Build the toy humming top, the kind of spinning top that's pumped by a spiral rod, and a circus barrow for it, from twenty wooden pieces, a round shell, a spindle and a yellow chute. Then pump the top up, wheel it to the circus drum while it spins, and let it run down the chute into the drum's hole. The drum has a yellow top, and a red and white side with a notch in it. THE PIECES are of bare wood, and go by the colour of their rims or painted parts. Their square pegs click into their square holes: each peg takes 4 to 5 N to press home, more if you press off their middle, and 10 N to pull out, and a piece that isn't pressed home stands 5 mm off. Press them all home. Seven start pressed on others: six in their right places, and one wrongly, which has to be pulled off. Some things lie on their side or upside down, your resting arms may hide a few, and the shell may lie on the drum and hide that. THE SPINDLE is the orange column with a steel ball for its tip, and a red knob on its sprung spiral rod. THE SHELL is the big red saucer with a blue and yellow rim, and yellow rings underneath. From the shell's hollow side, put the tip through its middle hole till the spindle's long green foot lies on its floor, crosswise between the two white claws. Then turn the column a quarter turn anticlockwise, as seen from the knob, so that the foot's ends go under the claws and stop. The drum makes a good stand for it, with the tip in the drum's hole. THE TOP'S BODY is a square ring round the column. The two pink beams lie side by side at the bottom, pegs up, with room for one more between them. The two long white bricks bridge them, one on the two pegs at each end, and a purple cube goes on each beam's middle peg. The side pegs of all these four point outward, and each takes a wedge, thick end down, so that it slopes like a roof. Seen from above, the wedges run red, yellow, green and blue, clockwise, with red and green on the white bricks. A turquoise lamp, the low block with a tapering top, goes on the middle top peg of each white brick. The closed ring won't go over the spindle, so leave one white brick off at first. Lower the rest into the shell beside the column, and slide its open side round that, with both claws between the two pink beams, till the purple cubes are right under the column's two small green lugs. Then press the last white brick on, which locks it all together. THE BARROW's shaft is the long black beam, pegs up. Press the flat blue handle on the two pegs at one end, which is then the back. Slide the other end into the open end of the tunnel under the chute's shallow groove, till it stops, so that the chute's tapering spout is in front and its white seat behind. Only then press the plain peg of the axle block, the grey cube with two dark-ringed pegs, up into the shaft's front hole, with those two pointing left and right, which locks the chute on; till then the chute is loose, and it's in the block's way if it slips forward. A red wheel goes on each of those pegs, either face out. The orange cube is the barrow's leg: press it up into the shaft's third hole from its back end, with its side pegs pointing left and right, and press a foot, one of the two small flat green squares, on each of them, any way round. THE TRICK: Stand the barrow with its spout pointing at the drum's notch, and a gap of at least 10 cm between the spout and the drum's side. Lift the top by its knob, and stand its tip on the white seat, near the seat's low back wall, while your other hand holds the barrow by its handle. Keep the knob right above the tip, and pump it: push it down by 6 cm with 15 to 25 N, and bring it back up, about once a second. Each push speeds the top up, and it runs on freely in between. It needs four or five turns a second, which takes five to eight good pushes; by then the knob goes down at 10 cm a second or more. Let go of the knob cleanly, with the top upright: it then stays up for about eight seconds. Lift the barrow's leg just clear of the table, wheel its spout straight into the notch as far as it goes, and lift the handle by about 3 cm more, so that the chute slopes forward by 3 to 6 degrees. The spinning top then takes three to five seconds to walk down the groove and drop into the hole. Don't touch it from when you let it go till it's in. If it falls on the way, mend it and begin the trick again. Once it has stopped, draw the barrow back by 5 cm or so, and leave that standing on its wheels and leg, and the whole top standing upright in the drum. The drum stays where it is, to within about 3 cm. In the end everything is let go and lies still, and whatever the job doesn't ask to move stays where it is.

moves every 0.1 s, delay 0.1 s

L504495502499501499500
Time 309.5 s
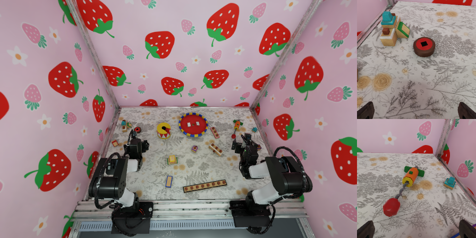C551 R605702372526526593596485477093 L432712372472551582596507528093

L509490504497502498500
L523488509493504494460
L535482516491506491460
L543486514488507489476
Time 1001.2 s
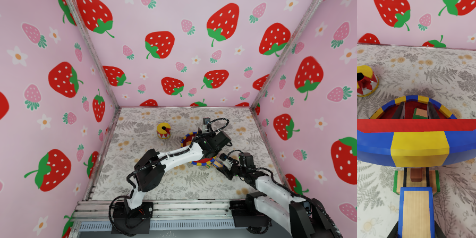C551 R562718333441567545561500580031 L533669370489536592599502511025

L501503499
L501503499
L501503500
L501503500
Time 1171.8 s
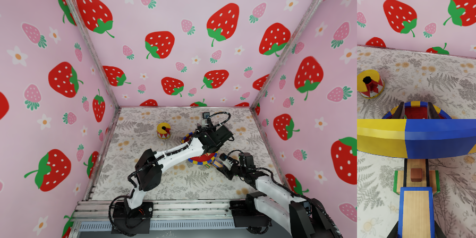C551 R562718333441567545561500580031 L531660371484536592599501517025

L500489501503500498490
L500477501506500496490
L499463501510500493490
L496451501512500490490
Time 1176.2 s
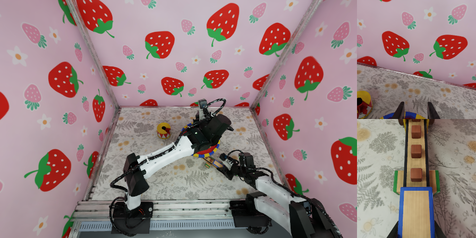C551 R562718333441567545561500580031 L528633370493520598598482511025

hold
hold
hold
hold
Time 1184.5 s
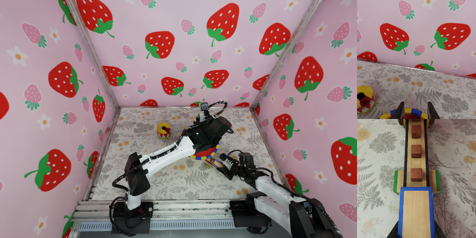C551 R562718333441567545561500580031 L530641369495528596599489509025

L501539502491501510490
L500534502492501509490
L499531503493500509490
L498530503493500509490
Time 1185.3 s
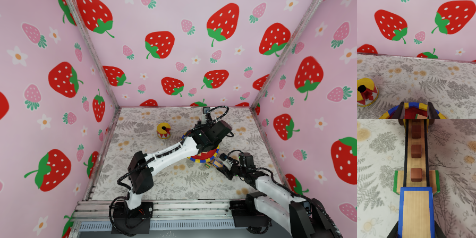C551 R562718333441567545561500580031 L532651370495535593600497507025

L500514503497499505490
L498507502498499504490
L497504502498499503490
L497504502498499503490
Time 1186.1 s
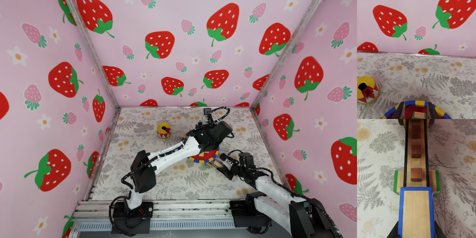C551 R562718333441567545561500580031 L532653370494537593600500507025

L498503501
hold
hold
hold
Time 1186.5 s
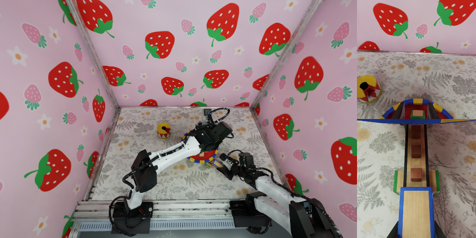C551 R562718333441567545561500580031 L532655370493538592600502507025

hold
hold
hold
hold
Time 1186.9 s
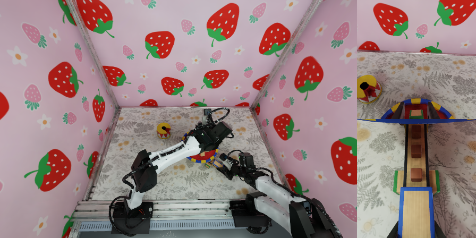C551 R562718333441567545561500580031 L532655370493538592600502507025

hold
hold
hold
hold
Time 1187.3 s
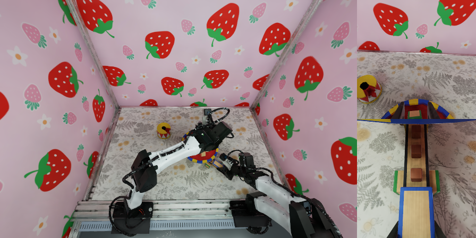C551 R562718333441567545561500580031 L532655370493538592600502507025

hold
hold
hold
hold
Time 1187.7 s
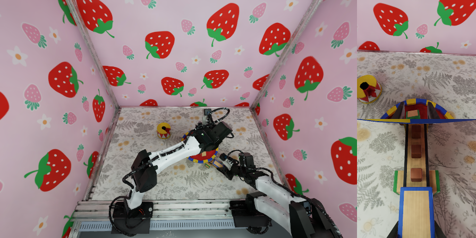C551 R562718333441567545561500580031 L532655370493538592600502507025

hold
hold
hold
hold
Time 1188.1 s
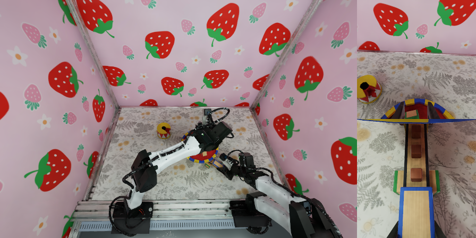C551 R562718333441567545561500580031 L532655370493538592600502507025

hold
hold
hold
hold
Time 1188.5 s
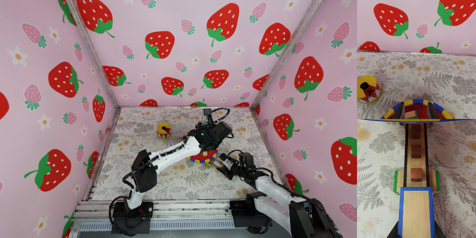C551 R562718333441567545561500580031 L532655370493538592600502507025

hold
hold
hold
hold
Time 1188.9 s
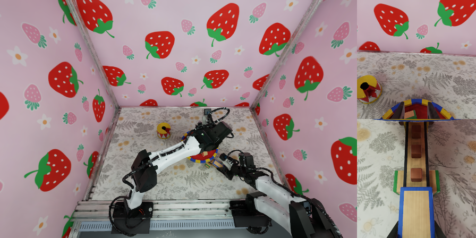C551 R562718333441567545561500580031 L532655371492538592600502507025

hold
hold
hold
hold
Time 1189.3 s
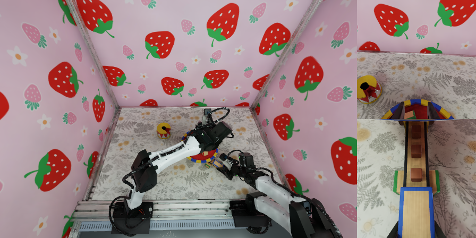C551 R562718333441567545561500580031 L532655371492538592600502507025

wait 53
L500503500
L500505500
L500508500
L500510500
L500512500
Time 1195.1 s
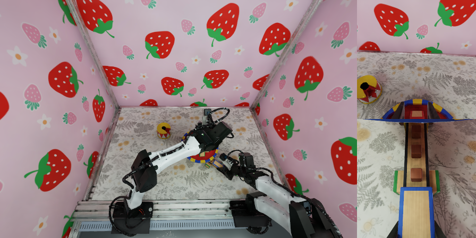C551 R562718333441567545561500580031 L532655371492538592600502507025

L500510501
L501509501
L501508501
L500508501
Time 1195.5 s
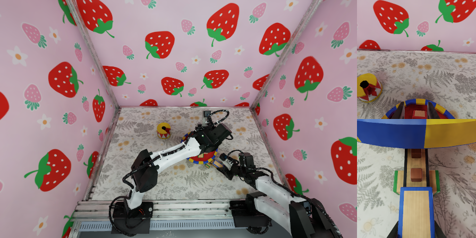C551 R562718333441567545561500580031 L532659371492538592600503507025

L500508501
L499508501
L499510501
L499512500
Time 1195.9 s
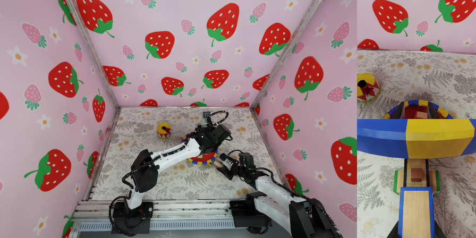C551 R562718333441567545561500580031 L532660371493537593600501507025

L499514501
L499515501
L498517500
L498517500498500503490
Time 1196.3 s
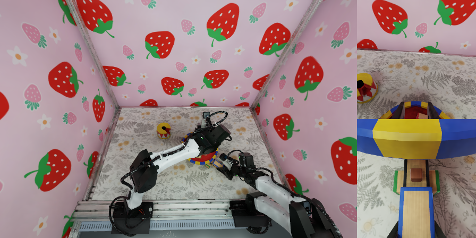C551 R562718333441567545561500580031 L532659371494536593600498507025

L498517500498500503490
L498517500497500504490
L498517500497500504490
L498517500497500504490
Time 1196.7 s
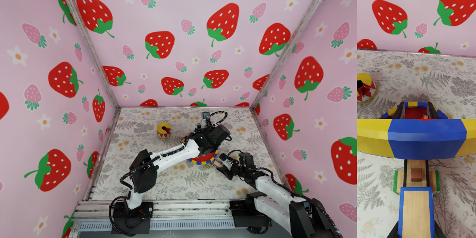C551 R562718333441567545561500580031 L532659371494536593600498507025

L498517500497500504490
L498517500497500504490
L498517500497500504490
L498516500497500504490
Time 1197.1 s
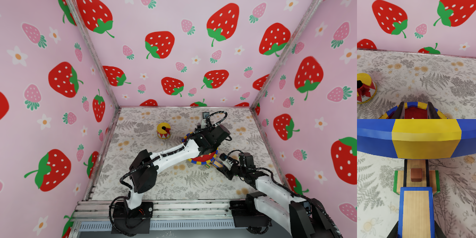C551 R562718333441567545561500580031 L532659371494535593600497508025

L498516500497500504490
L499515500497500504490
L500512500497501504490
L501510500497501503490
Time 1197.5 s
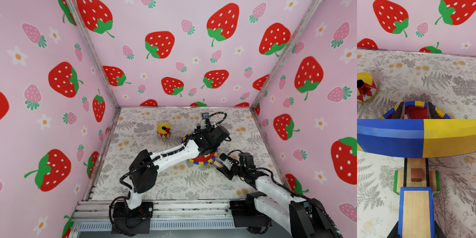C551 R562718333441567545561500580031 L531661371493536593600498508025

L501510500498501503490
L501510500498501503490
L501509500498501502490
L502507500
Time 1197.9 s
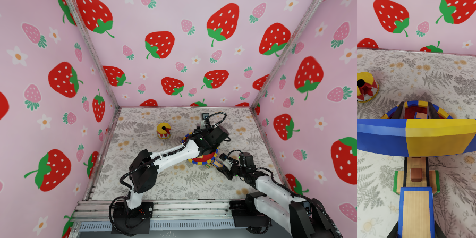C551 R562718333441567545561500580031 L531662371492536593600500508025

L502506500
L502506500
L502505500
L502504500
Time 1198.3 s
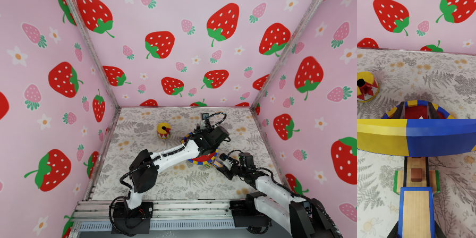C551 R562718333441567545561500580031 L531662371492537593600500508025

L501503500
hold
hold
hold
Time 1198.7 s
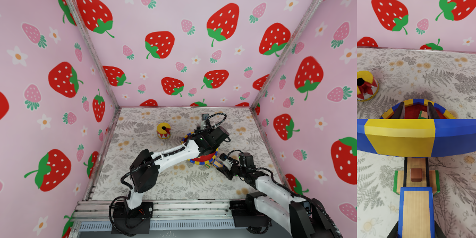C551 R562718333441567545561500580031 L531663371493537592600501507025

hold
hold
hold
hold
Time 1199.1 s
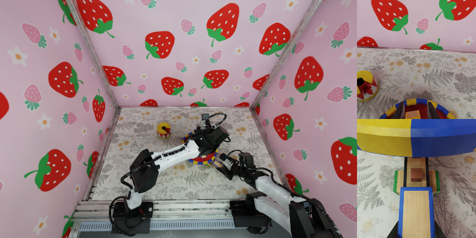C551 R562718333441567545561500580031 L531663371493537592600501507025

hold
hold
hold
hold
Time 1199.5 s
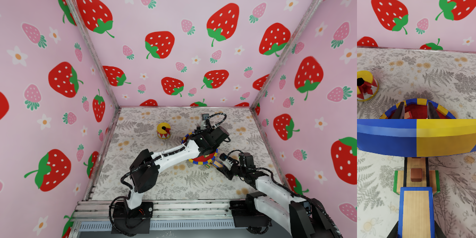C551 R562718333441567545561500580031 L531663371493538592600501507025

hold
hold
hold
hold
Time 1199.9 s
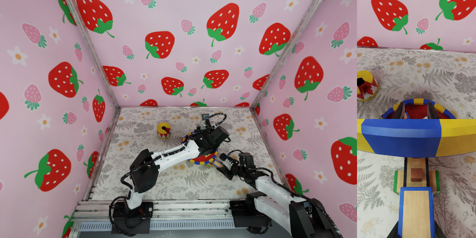C551 R562718333441567545561500580031 L531663371493538592600501507025

hold
hold
hold
hold
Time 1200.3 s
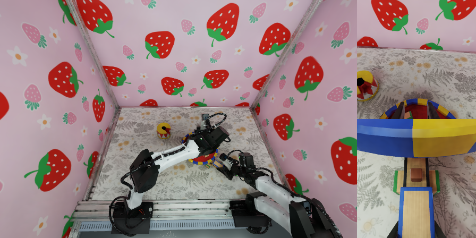C551 R562718333441567545561500580031 L531663371493538592600501507025

hold
hold
hold
hold
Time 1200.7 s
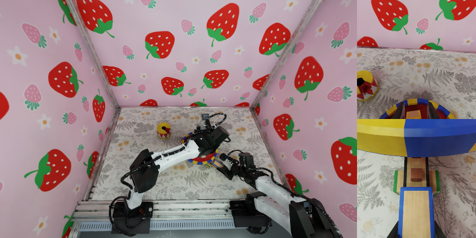C551 R562718333441567545561500580031 L531663371493538592600501507025

hold
hold
hold
hold
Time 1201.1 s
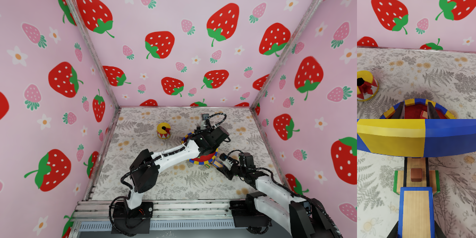C551 R562718333441567545561500580031 L531663371493538592600501507025

hold
hold
hold
hold
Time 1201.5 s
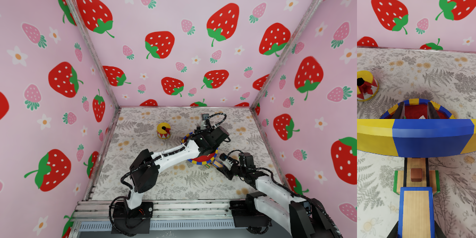C551 R562718333441567545561500580031 L531663371493538592600501507025

hold
hold
L501513494493496501490
L502528488486492502490
L502540491494491504490
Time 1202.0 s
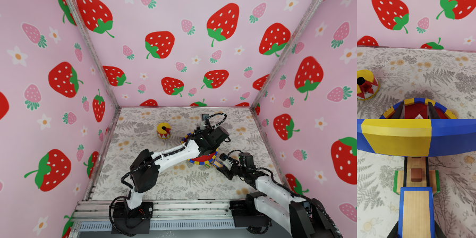C551 R562718333441567545561500580031 L532665371490541591599501510025

L498550493505492507490
L495555491511494508490
L499566491510497508490
L504542495496505508490
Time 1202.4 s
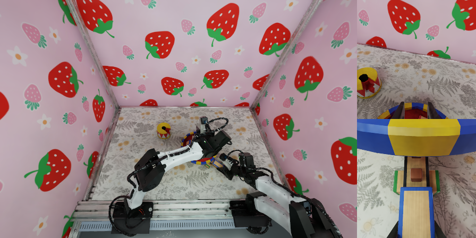C551 R562718333441567545561500580031 L529666371479524595597491524025

L508519498482513509490
L510498493479517509490
L508474487484516504490
L503487489484507503490
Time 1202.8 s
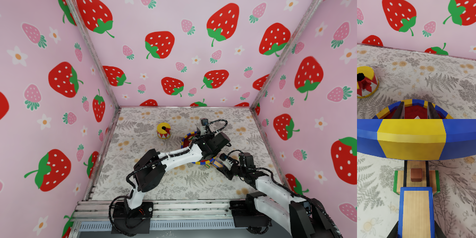C551 R562718333441567545561500580031 L532669370487534593599499514025

L500505492481500503490
L499526495492496506490
L497551498502494510490
L494565496508494510490
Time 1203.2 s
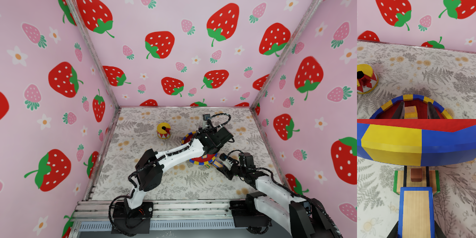C551 R562718333441567545561500580031 L532664370486536592599496517025

L497577495508497510490
L503575493500501512490
L509574492492505515490
L512572493486508517490
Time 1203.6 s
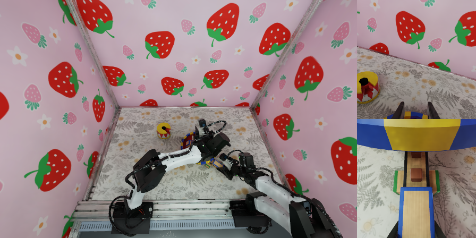C551 R562718333441567545561500580031 L529666370477518596596487526025

L509545497479512515490
L507518498474516512490
L506493493477517509490
L503467489485514503490
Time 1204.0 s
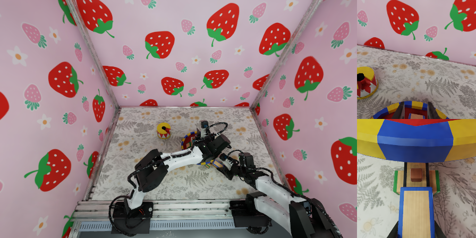C551 R562718333441567545561500580031 L531671370484528595598496518025

L501481489484507502490
L500502491481500503490
L499527495491496506490
L497552497502494510490
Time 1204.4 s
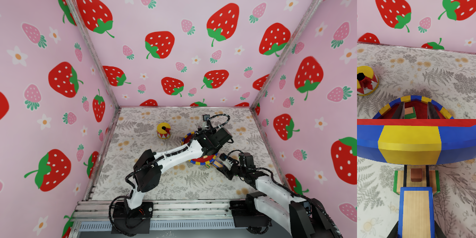C551 R562718333441567545561500580031 L533664370489540591599498513025

L494566496508494511490
L497577495508497511490
L503575494499502512490
L508572492492506515490
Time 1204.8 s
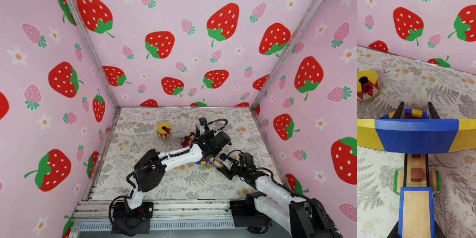C551 R562718333441567545561500580031 L528666371477519595596487526025

L511570493486508516490
L510542496480512514490
L509514497475516512490
L508489492477517508490
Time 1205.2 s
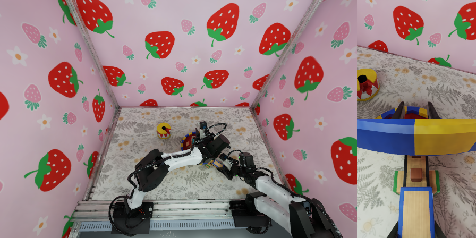C551 R562718333441567545561500580031 L531672370482526595598495520025

L504462488485514502490
L500479489485506501490
L498503492481500503490
L499529496491496506490
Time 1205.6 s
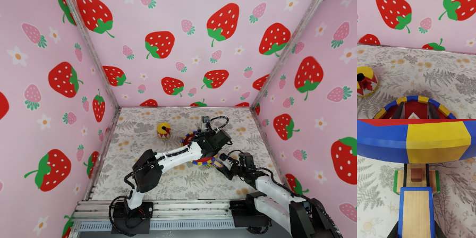C551 R562718333441567545561500580031 L533663369490538592599498512025

L497553498501494510490
L494565496508494511490
L497575495508497510490
L502572493501501511490
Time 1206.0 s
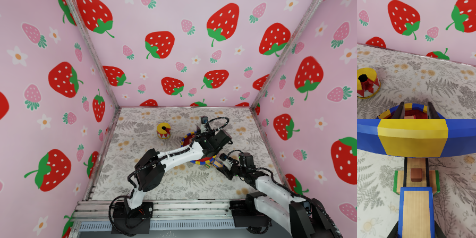C551 R562718333441567545561500580031 L529666371479524595597490524025

L508545494487509512490
L512519496476517512490
L511494492478518509490
L508468487485516504490
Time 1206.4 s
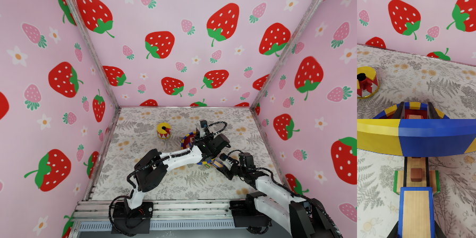C551 R562718333441567545561500580031 L531671370485531594599497517025

L502482489485507502490
L500503492481500503490
L499527496491496506490
L497552498502494510490
